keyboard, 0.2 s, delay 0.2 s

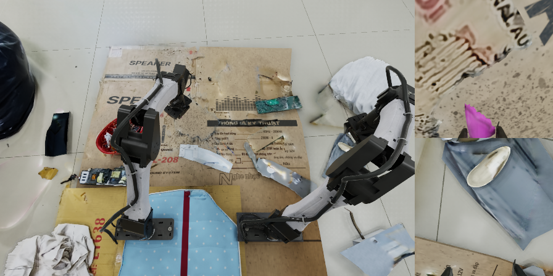R 509 689 298, 12 99 3, 30 -1 -95, 45. L -121 785 451, -1 100 8, 60 -6 80, 20. Camera 834, -1 92 40, 100 1 0

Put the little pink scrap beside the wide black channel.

L> d1 r5 w2 i1 x7
